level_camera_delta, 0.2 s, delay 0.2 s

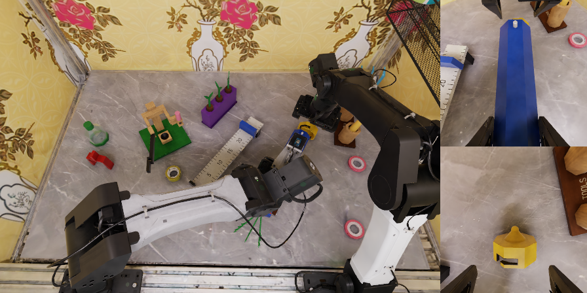R 270 633 439, 9 96 25, 88 4 -47, 75. L 148 591 257, 36 71 60, 85 2 -53, 48. Camera 726, -2 87 49, 100 2 0

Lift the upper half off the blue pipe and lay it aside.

R500500500500500500501 L504491501501500498456
